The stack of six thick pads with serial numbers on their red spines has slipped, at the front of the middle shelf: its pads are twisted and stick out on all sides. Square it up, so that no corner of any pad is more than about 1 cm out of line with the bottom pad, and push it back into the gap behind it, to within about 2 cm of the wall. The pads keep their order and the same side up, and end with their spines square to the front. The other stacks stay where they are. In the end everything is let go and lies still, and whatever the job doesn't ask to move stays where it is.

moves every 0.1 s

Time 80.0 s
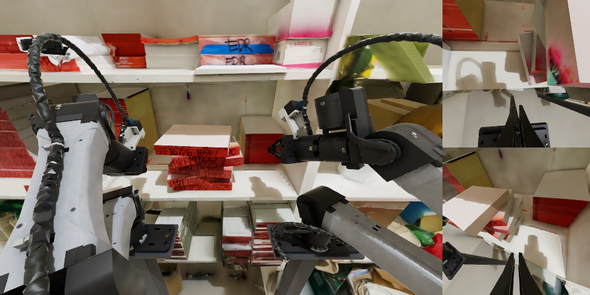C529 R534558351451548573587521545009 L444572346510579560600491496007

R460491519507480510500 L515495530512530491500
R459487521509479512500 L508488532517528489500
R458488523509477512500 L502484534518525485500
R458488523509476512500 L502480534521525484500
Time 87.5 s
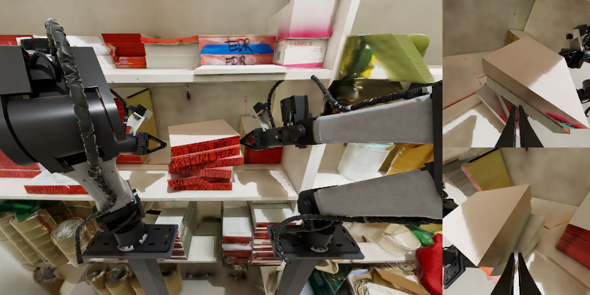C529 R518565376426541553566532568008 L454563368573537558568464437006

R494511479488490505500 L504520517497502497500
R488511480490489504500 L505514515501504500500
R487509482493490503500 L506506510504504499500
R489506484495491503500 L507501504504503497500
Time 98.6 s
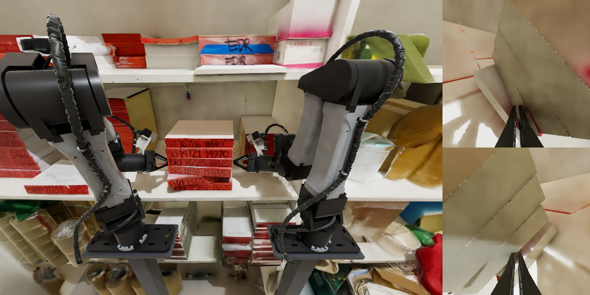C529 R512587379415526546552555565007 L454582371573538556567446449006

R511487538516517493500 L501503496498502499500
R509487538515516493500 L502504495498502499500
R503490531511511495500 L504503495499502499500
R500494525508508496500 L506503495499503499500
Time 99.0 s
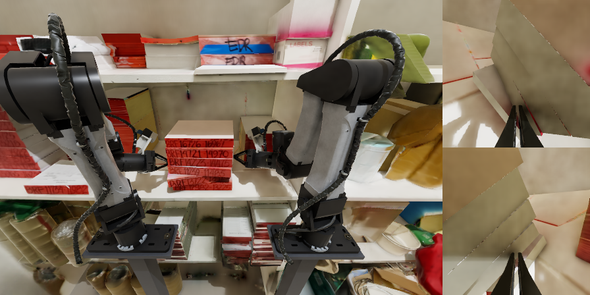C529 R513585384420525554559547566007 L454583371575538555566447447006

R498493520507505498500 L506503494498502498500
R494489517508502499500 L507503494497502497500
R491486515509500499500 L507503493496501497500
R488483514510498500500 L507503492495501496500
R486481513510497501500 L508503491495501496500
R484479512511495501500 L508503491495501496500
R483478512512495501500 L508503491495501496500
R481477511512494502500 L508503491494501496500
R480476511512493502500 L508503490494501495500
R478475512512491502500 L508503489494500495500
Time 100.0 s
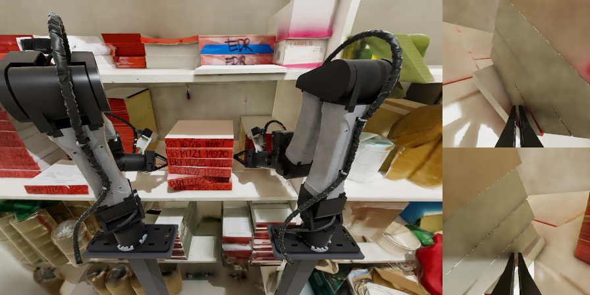C529 R513585385420525555559546566007 L454583371575538554566448446006

R477475513512490501500 L507503489494500495500
R476475514512489501500 L507503488494499495500
R476476513511489501500 L507503488495499495500
R500500500500500500500 L500500500500500500500
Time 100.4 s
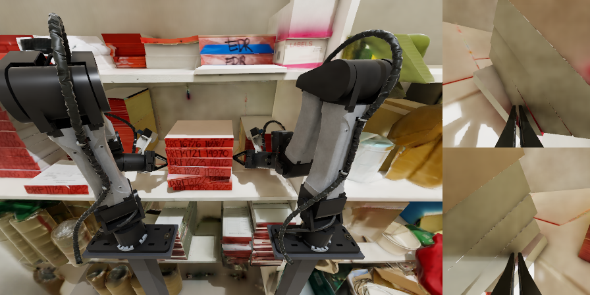C529 R512585384418526552557547567007 L454583371575538555566448446006

R500500500500500500500
R501500497
R501500497
R501498502
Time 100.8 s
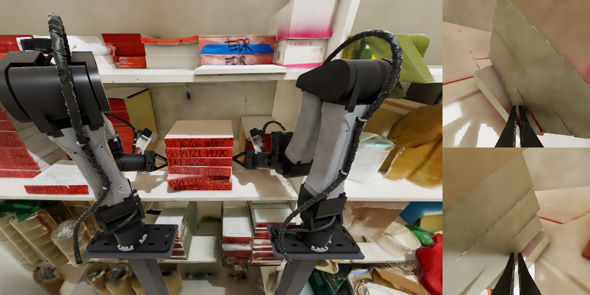C529 R512586383417526550556548568007 L454583371575538555566448446006

R501497504
R502497504
R506496508502505499500 L497500496499497500500
R510495512503507498500 L493500492499494500500
R510495518504509497500 L493501488498493499500
R510496522504510496500 L494502485498492499500
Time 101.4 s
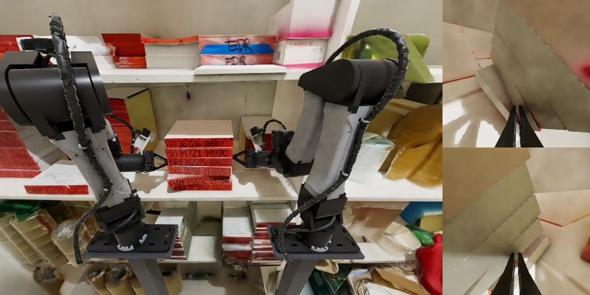C529 R512585383418525551557547568007 L453582370573538557568447448006

R510498524503510495500 L496504485498493499500
R510497526504510495500 L497503486498494499500
R510497525504510495500 L496503489498495500500
R509499522503510495500 L496503491499495500500
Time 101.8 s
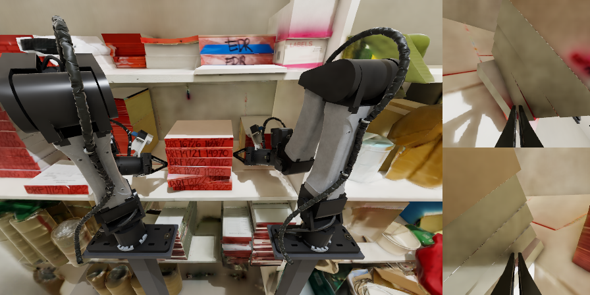C529 R512584387420526554560545567007 L452582367571538559569446452006

R506499520503508496500 L498504490499495499500
R503499518503506496500 L499505488499495499500
R500499517503505496500 L500504489499496499500
R502501515502505496500 L500503492499497500500
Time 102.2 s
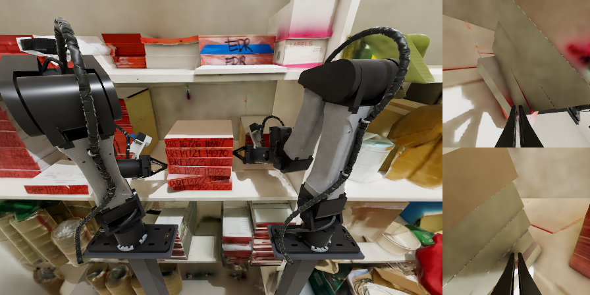C529 R512583389422526556562543566007 L452583365570538560570445454006

R503502513501505497500 L499503494
R503501512501505497500 L498503495499497500500
R503501512502504497500 L498503496499497500500
R503501512502504497500 L498503497499497500500
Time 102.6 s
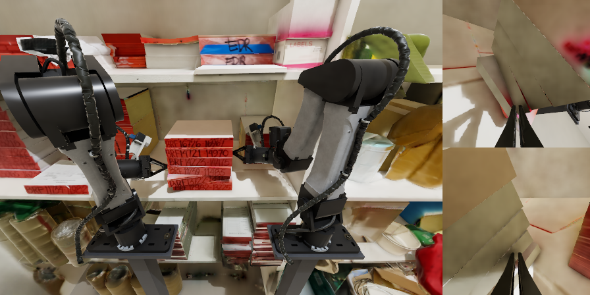C529 R512583389422527557562543565007 L452583364569538561570445454006

R503501512502504497500 L499503497
R503501510501504498500 L499502498
R503501507501503499500 L499502499
R502502503
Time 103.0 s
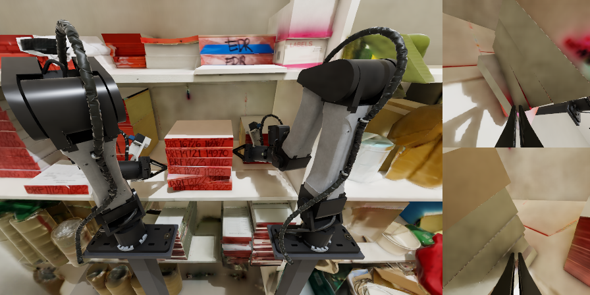C529 R513583392424527559565541564007 L452583364569538562571445456006

R502502501
hold
R500498500
R500498500
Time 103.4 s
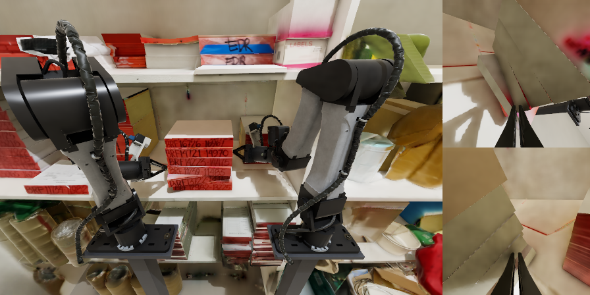C529 R513584392425528560566540564007 L452583364569538562571445456006

hold
hold
hold
hold
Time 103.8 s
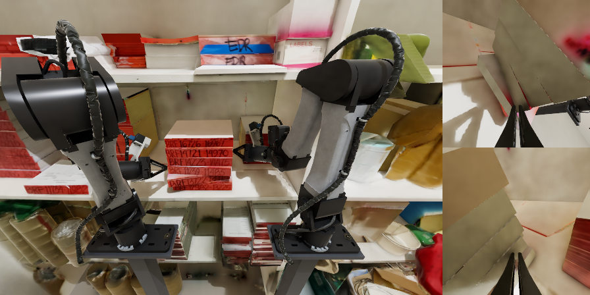C529 R513583393425527560566540564007 L452583364569538562571445456006

hold
R501501498
R500501498
R501501499
R501501498
R500501498
R500501499
hold
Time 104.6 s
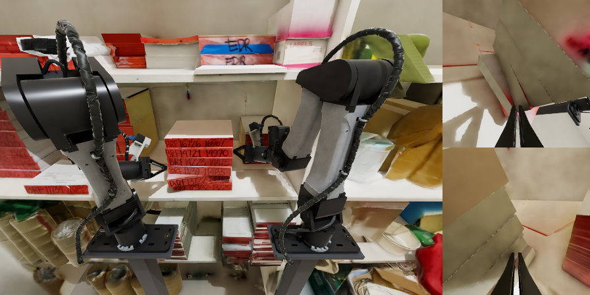C529 R513584392425527560566540564007 L452583364568539562571445456006

hold
R499501498498499500500
R496502498497498499500
R492498497499495500500
R487492496501493501500
R483486496504491503500
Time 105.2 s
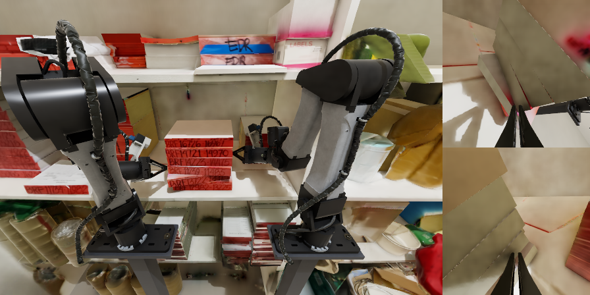C529 R512585391424530558565542563007 L452583364568539562571445456006

R480483497506489503500
R475479497507486503500
R469476497508482503500
R468475499508481503500
R466476500507481502500
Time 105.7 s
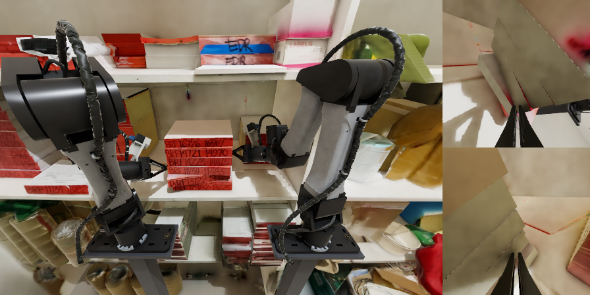C529 R511585392423531556564541565007 L452583364568539562571445456006

R468476498508482502500
R468476498508482502500
R467476497508483502500
R466477497508484501500
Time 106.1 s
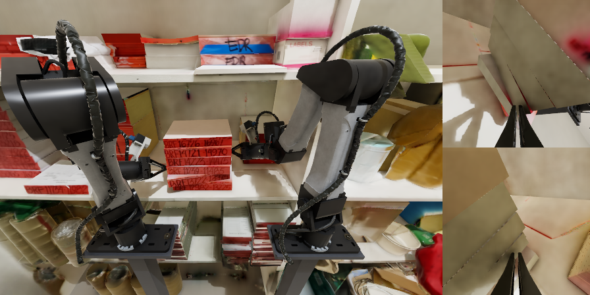C529 R510584394422532553562540567007 L452583364568539562571445456006

R466477496509484501500
R464477496509485501500
R464477494510486501500
R463477494510487501500
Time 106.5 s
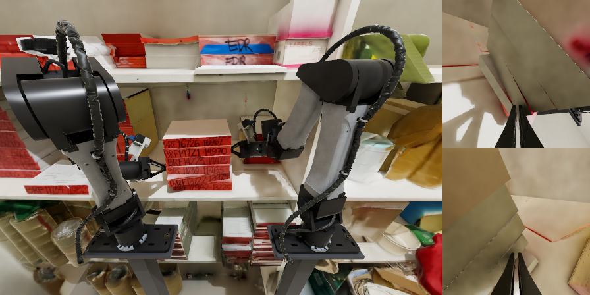C529 R508584396422534553563537568007 L452583364568539562572446456006

R461477494510487501500
R463476492510487501500
R465476489509486502500 L502499500
R467475487509486502500 L502499500
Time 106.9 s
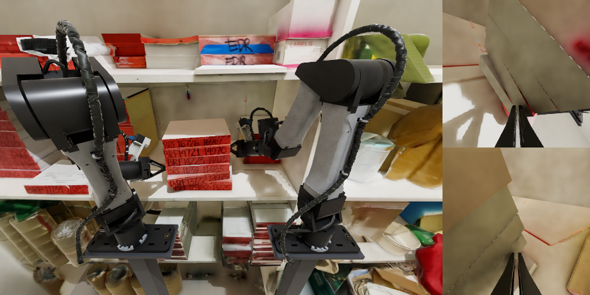C529 R507583397425535557566533567007 L451584364568539562572446456006

R467475486508485503500 L502499500
R468475486508484504500
R468475486508484505500
R467475486508483505500
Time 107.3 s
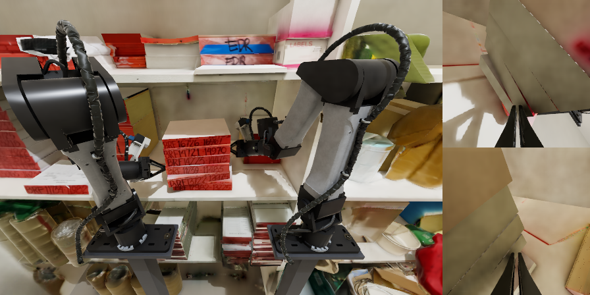C529 R507583397427536557568532566007 L451584364568539562572445457006

R500500500500500500500
hold
R499499498
R498499498
R498499498
R498499498
R498499498
R498499498
R498499498
R498499498
R498499498
R499499499
R498498499
R498499499
R499499499
R499499499
R499499499
R499499499
R499499499
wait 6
R494494497502497501500
R487491497503494502500
R480486495504491504500
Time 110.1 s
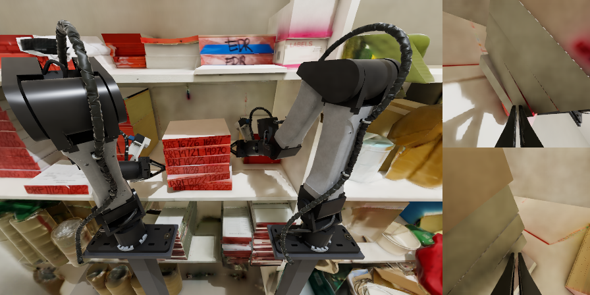C529 R507583397426536557568532567007 L451583364568539562572445457006

R474482493506487506500
R465477491505486508500
R457471488505484511500
R455471490505486511500
R454470490505486511500
R454470490508485509500
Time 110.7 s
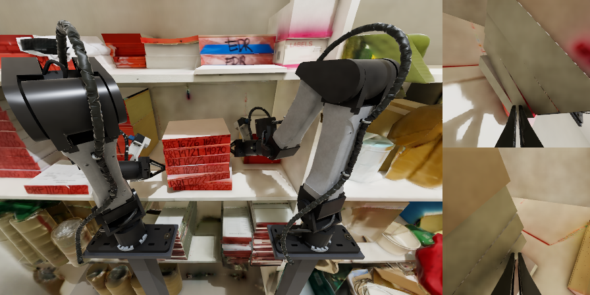C529 R506583398429536560570533563007 L451583364567539563572446456006

R454469489510483508500
R454469488514482506500
R453468487517480504500 L501499498
R454469487515479505500 L501499498
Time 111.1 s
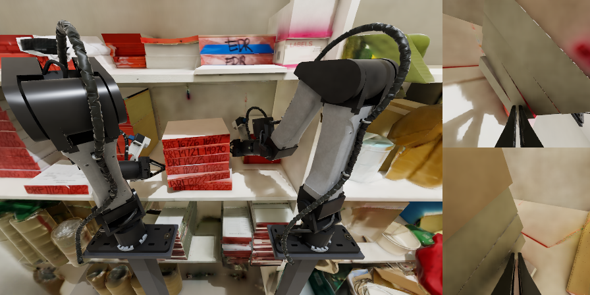C529 R505583399432537563573527563007 L451583364567539563572447456006

R455469485513479506500 L501499498
R456469484511478507500 L501500498
R456469484511478508500 L501499498
R500500500500500500500 L501499498
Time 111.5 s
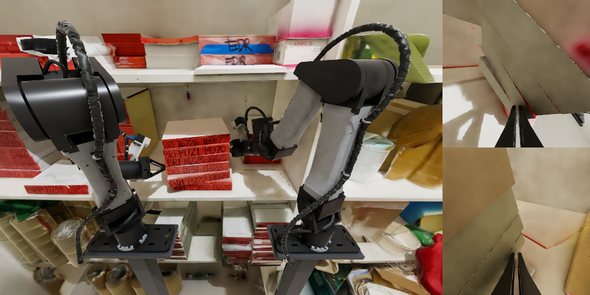C529 R505583399433537564573525563007 L451583364567539563572447456006

L501500498
R498499499 L501499498
R498499498 L501499498
R498499498 L501499498
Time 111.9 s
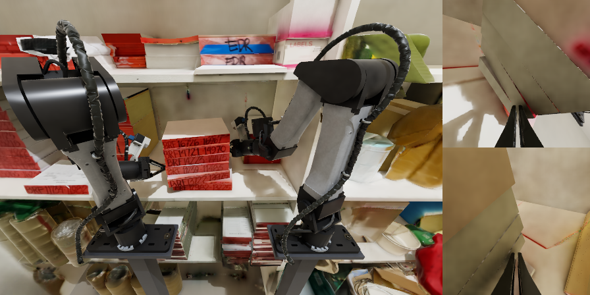C529 R505583399433537564573525563007 L451583364567539563572447455006

R497499498
R497499499
R498499499
R498499499
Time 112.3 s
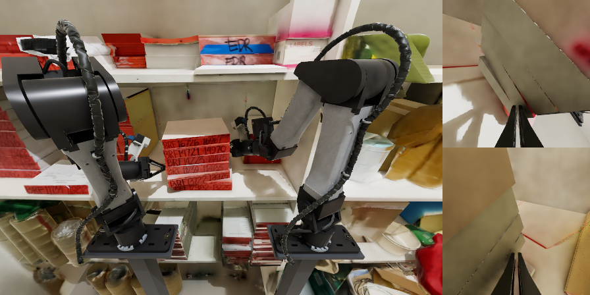C529 R505583399432536564573525563007 L451583364568539563572446456006

R498499499
R498499499
R498499499
R498499499
R498499499
R498499499
R498499499
R498499499
R493497497502496502500
R487496497503494503500
R479492494504490504500
R472487491505486506500
R465482487506482508500
R458477483506478510500
R457477483504478510500
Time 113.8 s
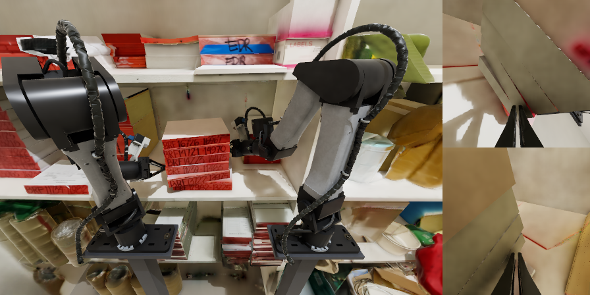C529 R505583399432536564573525564007 L451583364568539563572446456006

R457477484503478510500
R455477485502477511500
R454477485502477511500
R453478485501477511500
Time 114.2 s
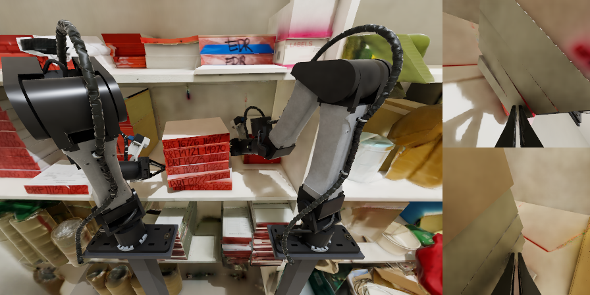C529 R504582401431536563572526564007 L451583363568539563572445457006

R453478484501477511500
R454479482501477511500
R456479480502478510500
R456479479502478510500
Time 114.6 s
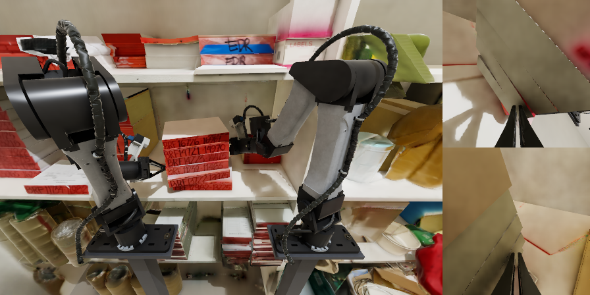C529 R503582402431536562572528564007 L451583363568539562571445457006

R457479479502478510500
R500500500500500500500
hold
R498500499
R499500498
R499499498
R498499498
R498500498
R498500498
R498499498
R499499498
R498499498
R498499498
R498499498
R505499500500501500500 L493500499498496500500
R512499501500503500500 L486500497495492500500
R520506490499504499500 L483503505496491499500
R527513480498506498500 L481507516498493499500
R533520475497509496500 L479511526501494500500
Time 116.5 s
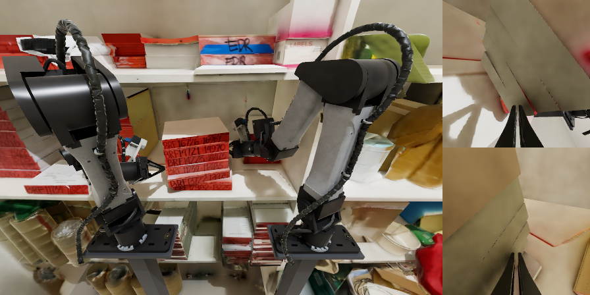C529 R504584394428537559569530566007 L450584364567538564569437465006

R530516488499510496500 L479509524502495503500
R531517495499512494500 L479508528505495504500
R534522498498514493500 L479508531505495503500
R536527495496515493500 L480510532505495502500
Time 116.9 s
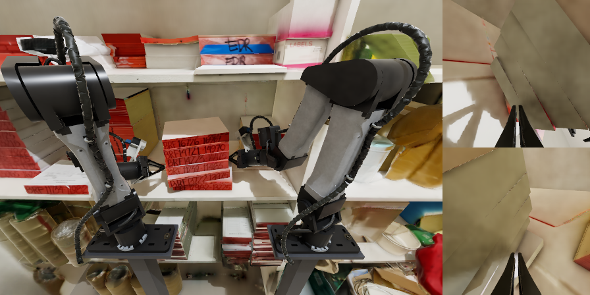C529 R509590386429542557570532564007 L448587370567536565567434467006

R530536499493515491500 L482511535505495501500
R523538505491515491500 L484509536506495501500
R519534511492514491500 L486506532507496501500
R513525512495512493500 L487504533508495501500
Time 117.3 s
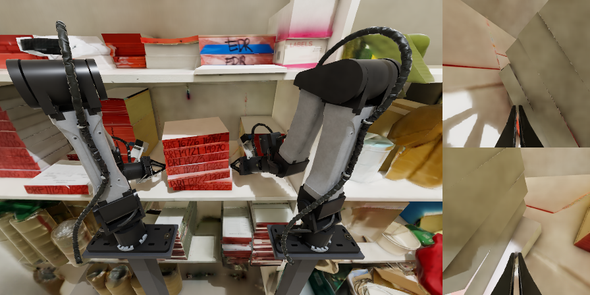C529 R510595384431545556572533561007 L447592377568533565563429469006

R510524509494509493500 L488502533508495501500
R509524508493509492500 L489501530508496502500
R505522506493506493500 L488496524508496504500
R502520505493505494500 L488493519509496506500
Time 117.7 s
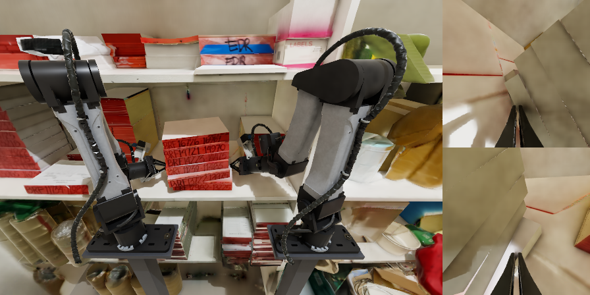C529 R510595384431545557572533561008 L447593382569529566560427469006

R499519505494504495500 L490493514508497506500
R497518504494503495500 L492496511507498506500
R495517503494501496500 L493497509506498506500
R492515503494500496500 L493498509505498506500
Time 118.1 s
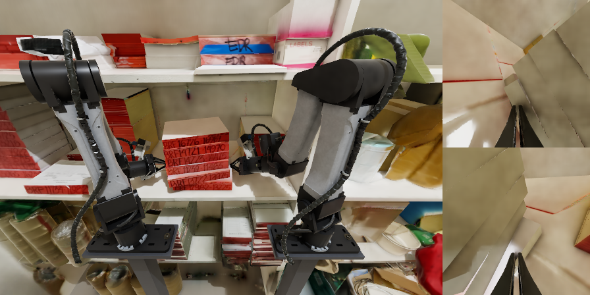C529 R510595384431545557572533561008 L447593383569528567561427467006

R490514502495499497500 L494498509505499506500
R489514502495499497500 L494498509505499506500
R490514502495499497500 L494498509505499506500
R490514502495499497500 L494498509505499506500
R490514502495499497500 L494498509505499506500
R490514502495499497500 L494498509505499506500
R490514502495499497500 L494498509505499506500
R490514502495499497500 L494498509505499506500
R490514502495499497500 L494498509505499506500
R490514502495499497500 L494498508505499506500
R498504500498500500500 L494499506504498504500
R506494498502501502500 L494499503502498502500
R516498500501506500500 L493499505503498504500
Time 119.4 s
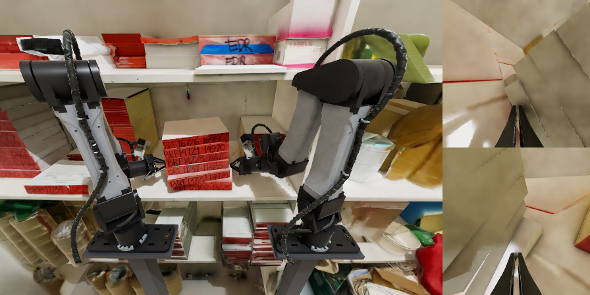C529 R510595383430544556571534562008 L447593383569528567561428467006

R526503502500511498500 L492498507504498506500
R526516509497514494500 L492498509505498506500
R524528515493516489500 L492498510505498507500
R521527516493515490500 L492498510505498507500
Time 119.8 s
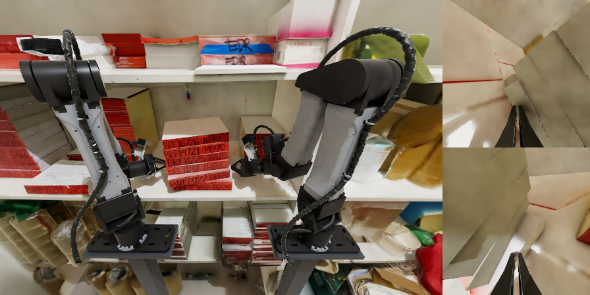C529 R511595381430544555570535562008 L447593383569528567561428467006

R519524516494514490500 L492498510505498507500
R517526512493512490500 L493498510505498507500
R513525510493511491500 L494498510505499507500
R510525509492509491500 L495499509504499506500
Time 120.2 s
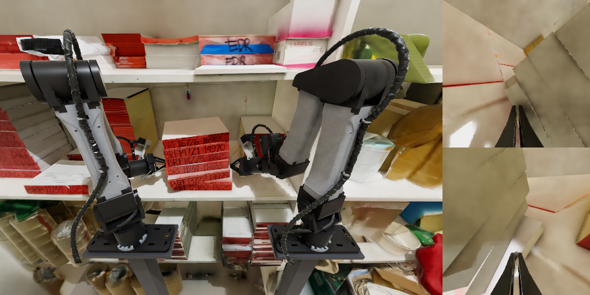C529 R510595383430544556571534562008 L447592384568528567563430466006

R507523507493507493500 L496499507503499504500
R503521506493505494500 L496499506503499504500
R501520505493504494500 L496499505502499503500
R499519505494503495500 L497500504
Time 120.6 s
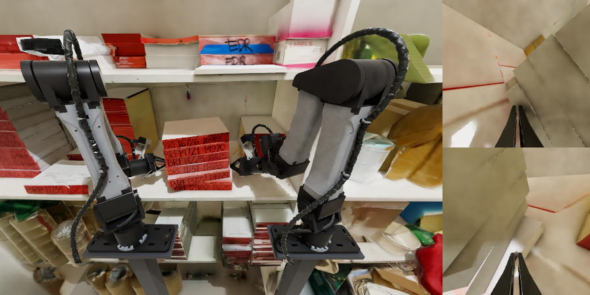C529 R510595383430544556571534562008 L447592385568529567564431465006

R497517504494502495500 L497500504
R494516503494501496500 L497499504
R492515503494499497500 L498500503
R491515503494499497500 L498500502
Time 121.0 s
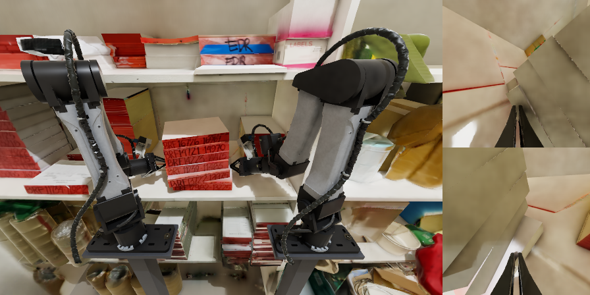C529 R510595383430544556571534562008 L447592386568529568565433464006

R492515503494499497500 L498500502
R492515503494499497500 L498500501
R492515503494499497500
R492514503494499497500
R492514503494499497500
R492515503494499497500
R492515503494499497500
R492514503494499497500
R501510504497503497500
R510506506499507497500
R519502507501511497500
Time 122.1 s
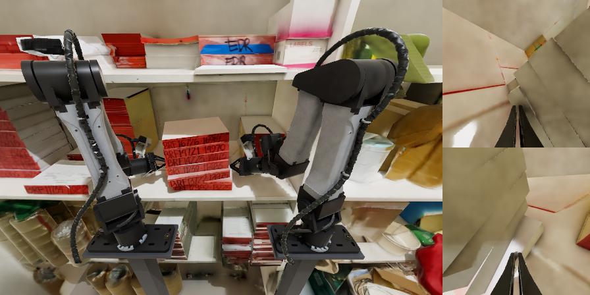C529 R510595383430544556571534562008 L446592386567529568565433464006

R528498508504515497500
R536507513501520494500
R543517522498526490500
R537525525494524489500
